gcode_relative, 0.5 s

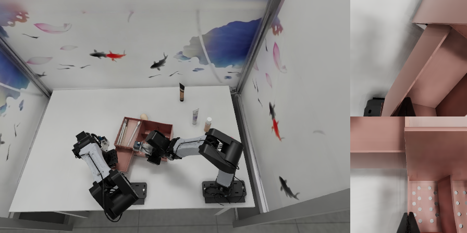R 163 136 39, 13 62 -77, 98 -20 0, 3. L 107 281 79, 5 -17 -98, 30 -94 18, 0. Camera -191 -20 990, 52 1 -85, -2 -100 -2

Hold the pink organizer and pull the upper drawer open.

T1 G91 G1 X0.5 Y1.4 Z1.8 A0.8 B-0.3 C0.0 S0.0
T2 G91 G1 X-1.1 Y-0.1 Z0.0 A0.1 B0.3 C-0.5 S0.0
